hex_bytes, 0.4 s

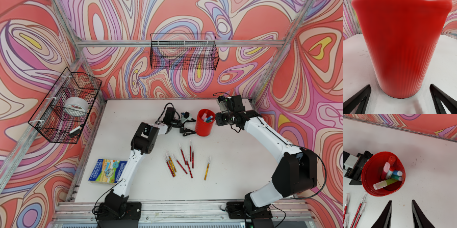R 267 683 533, -13 78 61, 97 -3 25, 30. L 150 848 590, 99 15 -9, -8 -5 -100, 93. Camera 881, 0 77 63, 100 0 0

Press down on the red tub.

8A26E684B88A7347A4B01BF88107598078068104BA
